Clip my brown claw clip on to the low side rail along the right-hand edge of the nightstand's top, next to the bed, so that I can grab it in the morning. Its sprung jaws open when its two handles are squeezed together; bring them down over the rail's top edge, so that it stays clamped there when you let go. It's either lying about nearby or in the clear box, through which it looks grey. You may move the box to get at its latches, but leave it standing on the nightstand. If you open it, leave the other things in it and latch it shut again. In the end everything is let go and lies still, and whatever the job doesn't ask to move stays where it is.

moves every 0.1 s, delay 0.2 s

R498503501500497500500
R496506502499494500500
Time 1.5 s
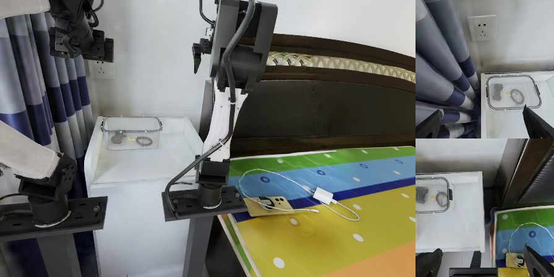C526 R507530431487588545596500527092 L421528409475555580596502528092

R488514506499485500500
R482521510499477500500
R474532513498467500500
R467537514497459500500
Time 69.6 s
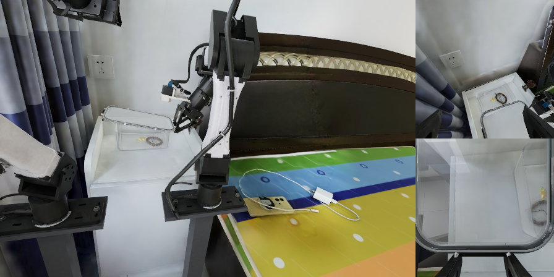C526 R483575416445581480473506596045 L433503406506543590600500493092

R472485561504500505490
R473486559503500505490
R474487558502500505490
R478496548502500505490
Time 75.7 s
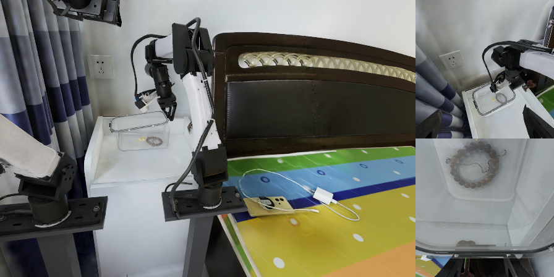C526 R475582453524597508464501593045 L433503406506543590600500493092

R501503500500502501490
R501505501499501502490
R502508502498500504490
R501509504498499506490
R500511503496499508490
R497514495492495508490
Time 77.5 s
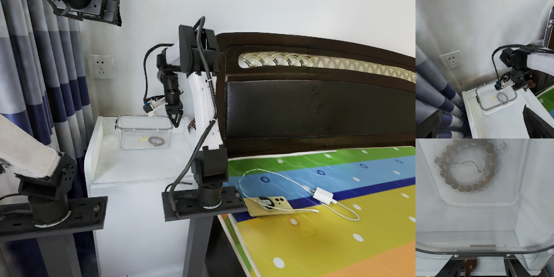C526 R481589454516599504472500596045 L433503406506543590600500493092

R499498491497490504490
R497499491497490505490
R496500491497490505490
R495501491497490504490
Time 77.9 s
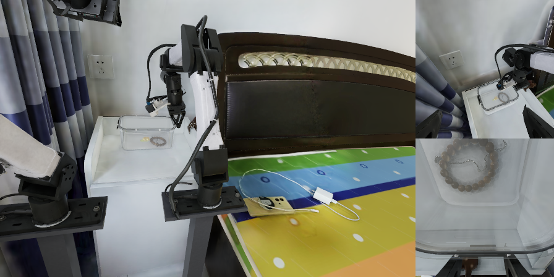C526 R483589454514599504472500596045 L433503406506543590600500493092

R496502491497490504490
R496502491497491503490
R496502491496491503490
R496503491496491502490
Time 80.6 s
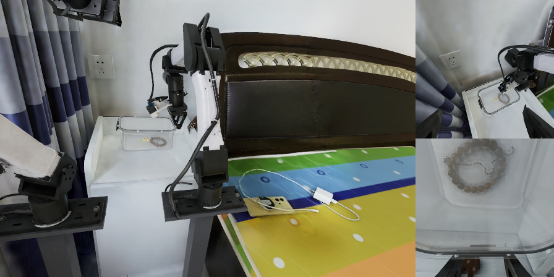C526 R483590453510599503465500593045 L433503406506543590600500493092

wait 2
R498498500
R499496500
R499494501
R499492502
R500492502
R501492504
R501493505503500498490
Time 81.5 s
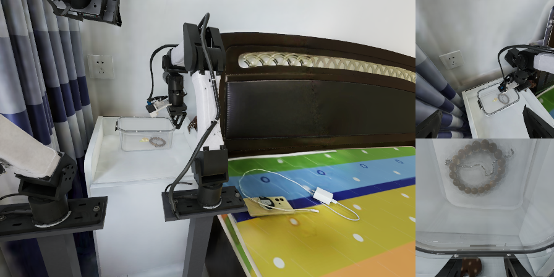C526 R482589452508600501465501594045 L433503406506543590600500493092

R500493505503500498490
R500493505503501498490
R499493505503501498490
R499493505503501497490
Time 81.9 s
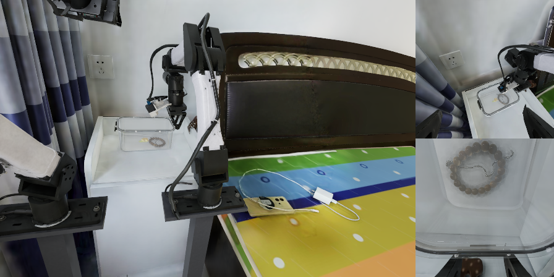C526 R482589451507600501466502594045 L433503406506543590600500493092

R500493505503500497490
R500493506503499497490
R501493507504499497490
R501493507504499497490
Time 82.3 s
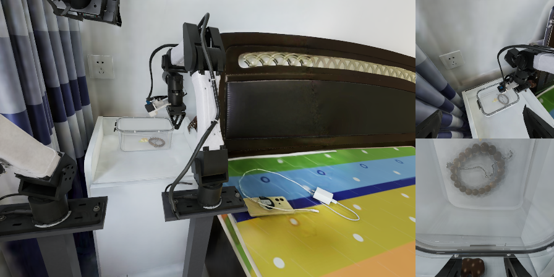C526 R481589451507600500468502595045 L433503406506543590600500493092

R501494507504499498490
R503495506503500498490
R504497505502500498490
R504498504
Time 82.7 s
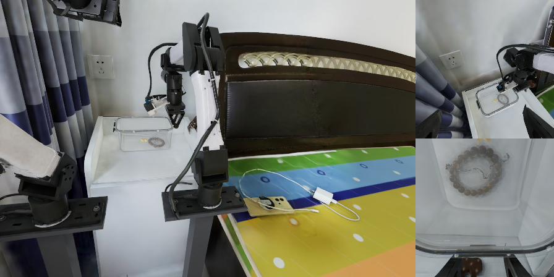C526 R480588451507600501467501594045 L433503406506543590600500493092

R504499503
R504499502
R503499502
R502500502
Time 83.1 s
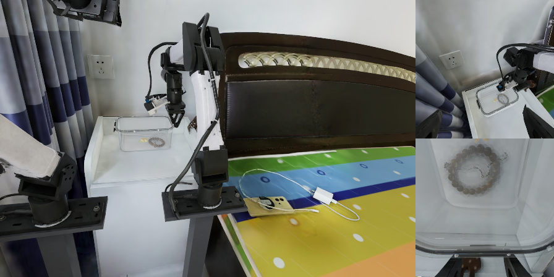C526 R480588452508600502467500594045 L433503406506543590600500493092

R502500501
hold
hold
hold
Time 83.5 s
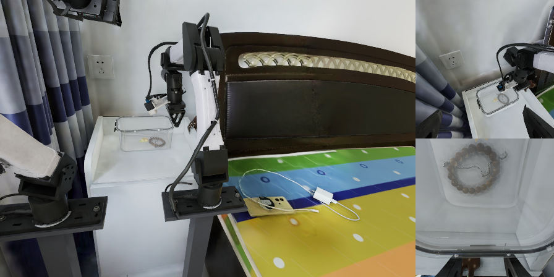C526 R481588452509600503467500594045 L433503406506543590600500493092

R500502499
R500503498500501500490
R501503497
R502504496
R502505495499502500490
R502505495
R501505495
R501505495
R501504495
R501503496
R500501497
R500500498
hold
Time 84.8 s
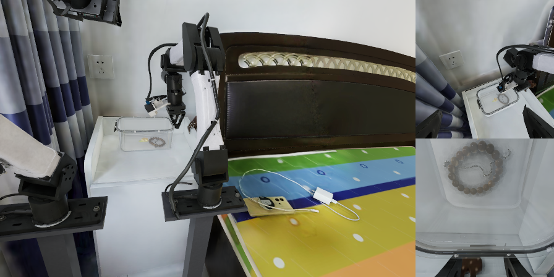C526 R481589452509600502467501595045 L433503406506543590600500493092

R499498499
R499498499
R499498500
R499498500
R499498500
R500498500
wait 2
R500497500
R500496500500500500490
R500497500
R499497501
R499497501
R499497501
R500497501
R500497500
R500498500
hold
R500500499
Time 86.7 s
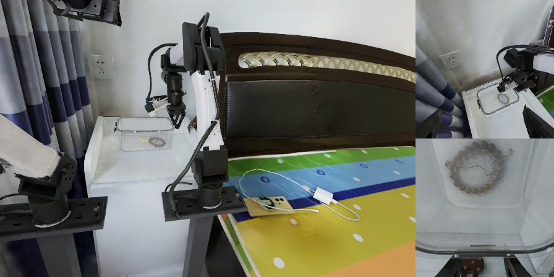C526 R481589451509600502468501595045 L433503406506543590600500493092

R500501498
R501501497
R501501496
R502503495
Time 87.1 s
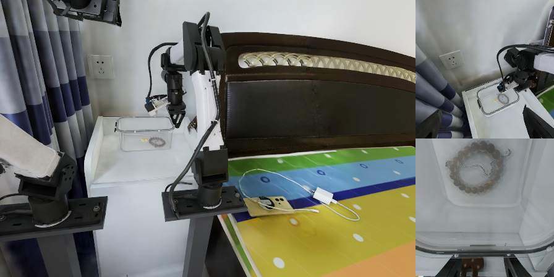C526 R481588451509600503468500595045 L433503406506543590600500493092

R502504495
R502504495
R502505496
R502505496
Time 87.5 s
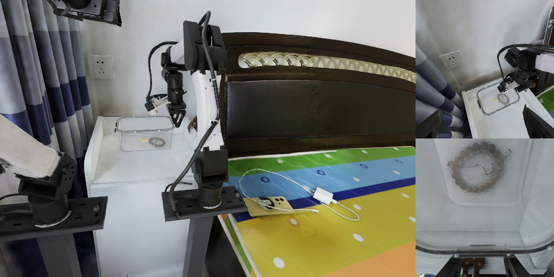C526 R482587451509600503468500595045 L433503406506543590600500493092

R502505496
R501504497
R500502499
hold
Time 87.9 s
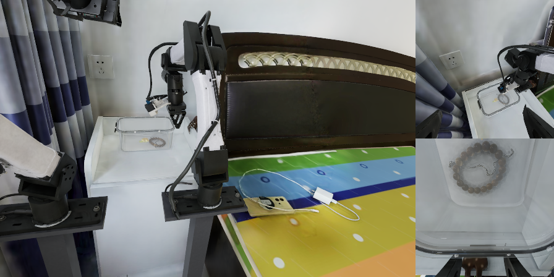C526 R482588450509600502469501595045 L433503406506543590600500493092

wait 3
R500501501
R500501501501499500490
R499501502
R499501502
R500499502502499500490
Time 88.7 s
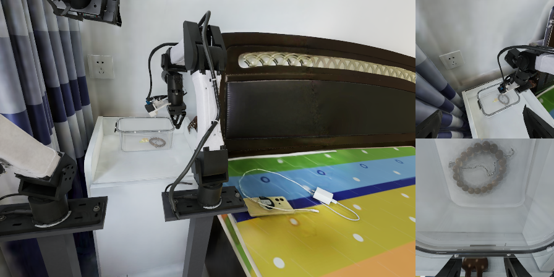C526 R482588450509600502469501595045 L433503406506543590600500493092

R500499502
hold
hold
hold
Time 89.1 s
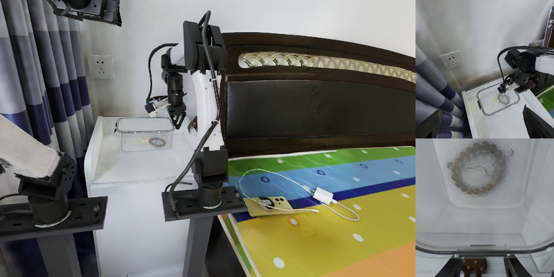C526 R482589450509600503468500595045 L433503406506543590600500493092

R500499501
R501499502
R502499502
R502499502
R502499502
R503499501
R503499502
R504499502
R504499501
R504499501
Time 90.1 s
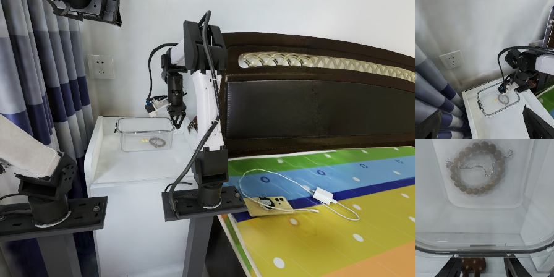C526 R482589450509600504467499594045 L433503406506543590600500493092

R503499501
R503499501
R503500501
R502500501
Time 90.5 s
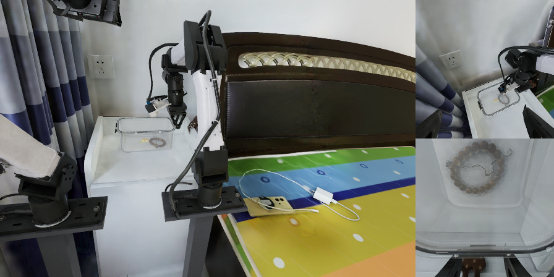C526 R482588451509600504467499594045 L433503406506543590600500493092

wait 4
R501501500
R501502500
R501503500
R500503500
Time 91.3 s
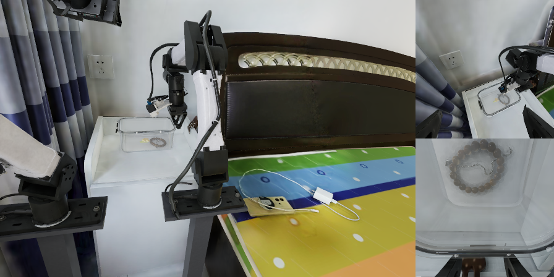C526 R483589451509600504467499594045 L433503406506543590600500493092

R500502500
hold
hold
hold
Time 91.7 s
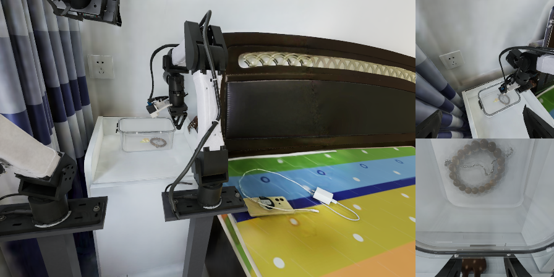C526 R483589451509600504467499594045 L433503406506543590600500493092

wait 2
R500501499
R501501498
R501501498
R501500498
R500500498
hold
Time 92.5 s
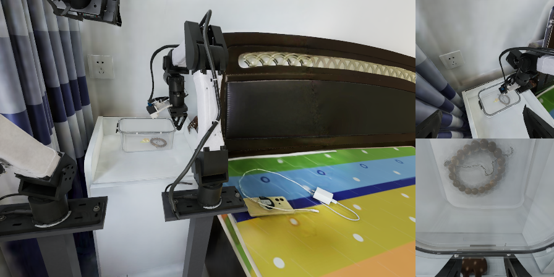C526 R483590450509600504467499594045 L433503406506543590600500493092

hold
hold
hold
R500500499500499500514
R500500499500499500514
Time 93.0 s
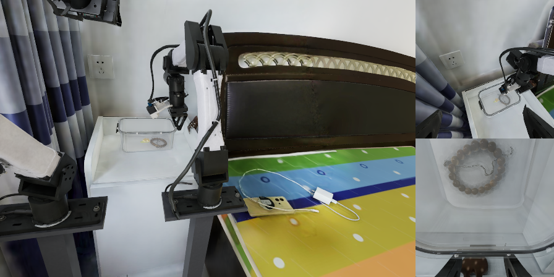C526 R483590450509600504467499595045 L433503406506543590600500493092

R500500499500499500512
hold
hold
hold
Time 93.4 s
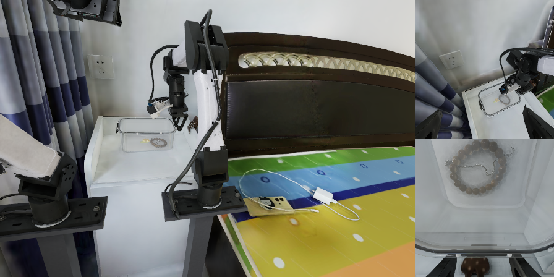C526 R484590450509600504467499595057 L433503406506543590600500493092

R502501502499500502500
R505501503498500503500
R510502504497501505500
R511503505496501507500
R508503504496500507500
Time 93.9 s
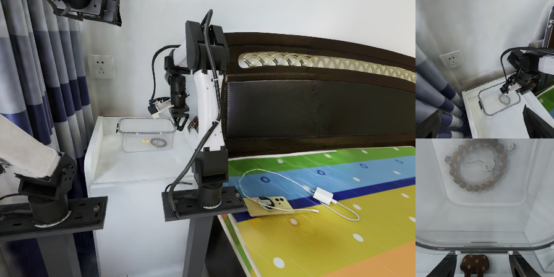C526 R485590450509600504467499594057 L433503406506543590600500493092

R503503502496499507500
R498503501497499506467
R496503501498499505467
R495503501498500503484
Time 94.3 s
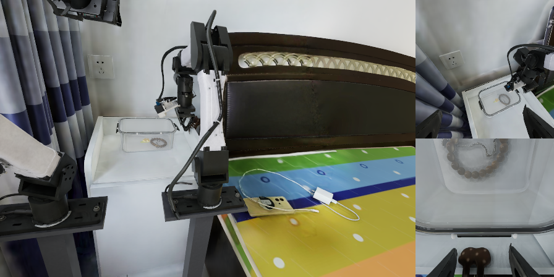C526 R490590452504600502468500595041 L433503406506543590600500493092

R496503500498500503500
R496503501498500503500
R496503500498500503500
R497502501
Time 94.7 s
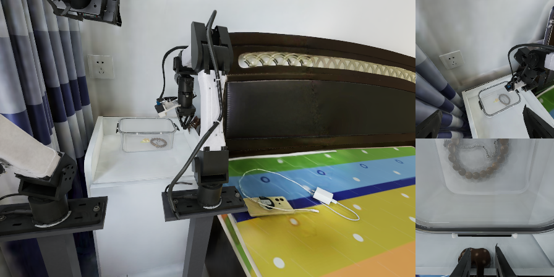C526 R489590452503600501468500595025 L433503406506543590600500493092

R498502502
R498502502
R499502503
R499502502
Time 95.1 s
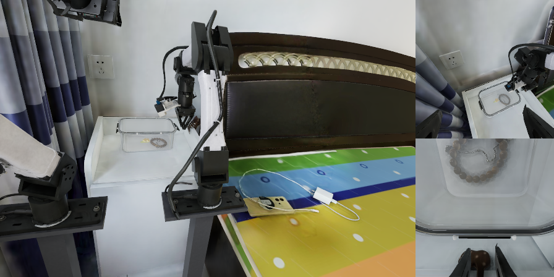C526 R489590451501600501468500595025 L433503406506543590600500493092

R500502501
hold
hold
hold
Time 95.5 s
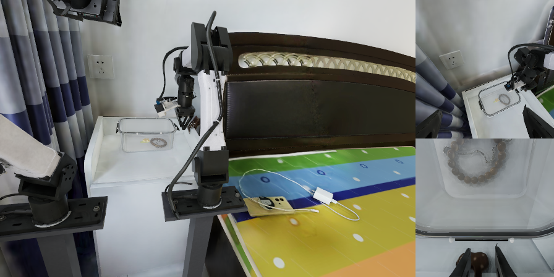C526 R488590452500600500468500595025 L433503406506543590600500493092

R499501500499500502500
R498501499498500505500
R494502498496500511500
R491503497494500517500
R485504494494500519500
R479503492494499519500
R473502487494499518500
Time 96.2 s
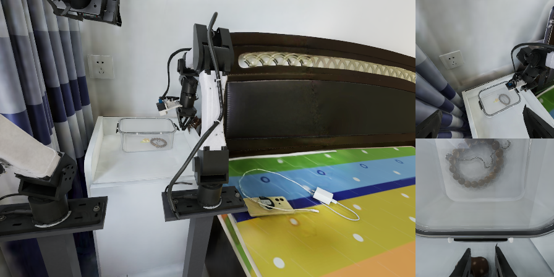C526 R488591452490599496469500595025 L433503406506543590600500493092

R471503484494499517500
R470505482493499516500
R470506479492499515500
R470505479493500513500
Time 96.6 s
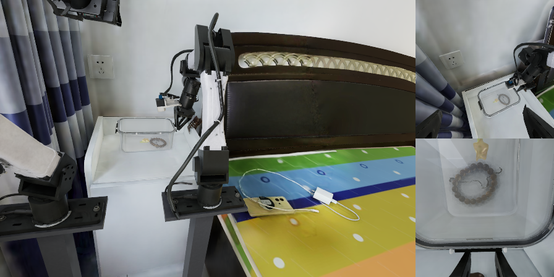C526 R482591451474596493469498595025 L433503406506543590600500493092

R470505478493500511500
R472504477493500509500
R474502479494500507500
R478502481495500506500
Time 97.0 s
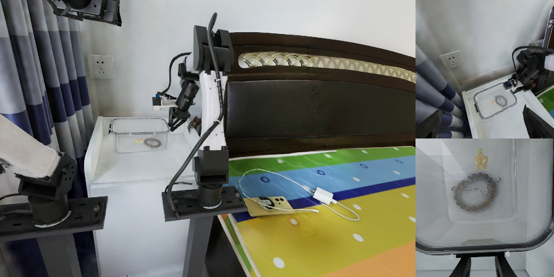C526 R475592448463592489469498595025 L433503406506543590600500493092

R481501483496500505500
R486500485496500504500
R490499487497500503500
R492500488497500502500
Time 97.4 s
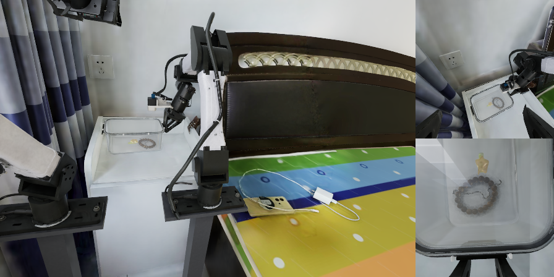C526 R471593446460591488469499595025 L433503406506543590600500493092

R493500488497500502500
R493500488497500502500
R493500488497500502500
R493498491
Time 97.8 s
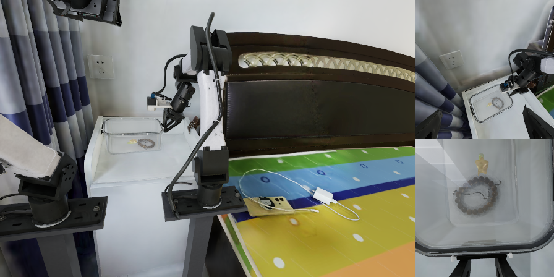C526 R470593445460591487469500595025 L433503406506543590600500493092

R495496494
R497495497
R498495499
R497495500
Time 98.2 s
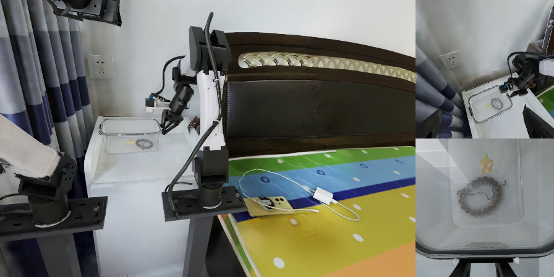C526 R469594443459590484469503595025 L433503406506543590600500493092

R497496500
R497496500
R498497500
R498498500
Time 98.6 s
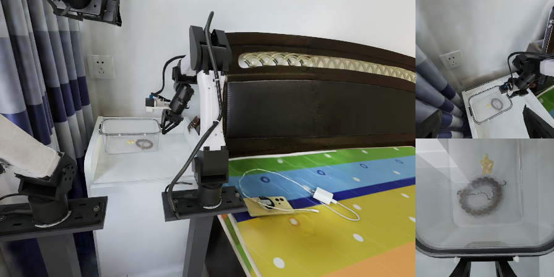C526 R469593443459590485470502595025 L433503406506543590600500493092

R498498500
R498499500
R498499500
R498499500
R498499500
R498499500
R498499500
R498499500
R498499500
R498499500
R503497501
R507496503
R511483503501500499512
R515470503502500497512
R513456505505501494524
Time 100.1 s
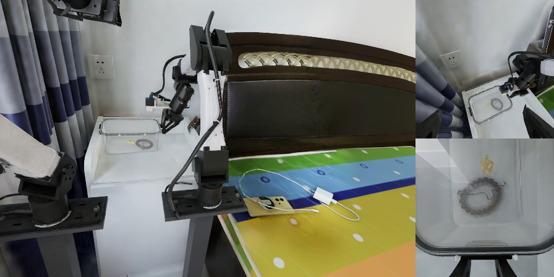C526 R470593442459590484469502595028 L433503406506543590600500493092

R511449507508501492519
R510455507508501490520
R515467507507503487512
R519484509505504486510
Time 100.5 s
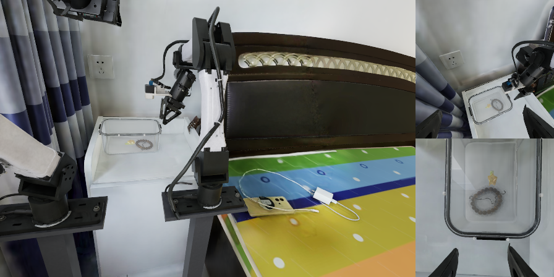C526 R469578439459590484466501594057 L433503406506543590600500493092

R522493510504505485505
R523500512503505487500
R522503512503505488500
R522505512503505488500
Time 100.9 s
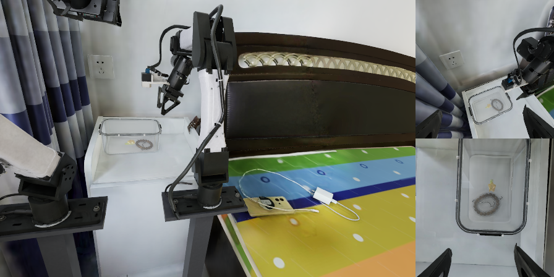C526 R468569438461591486465499594070 L433503406506543590600500493092

R522505512503505488500
R522505512503505488500
R522505512503505489500
R520505511502504490500
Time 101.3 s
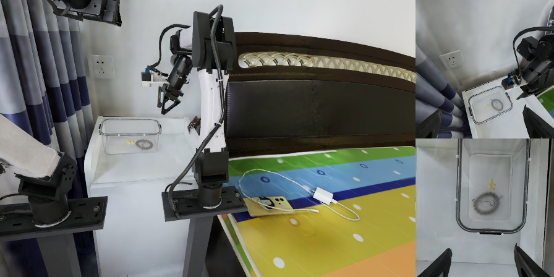C526 R468569438462591487465499594070 L433503406506543590600500493092

R517506508501503491500
R513506507501502493500
R510507504500502495500
R505507502499501497500
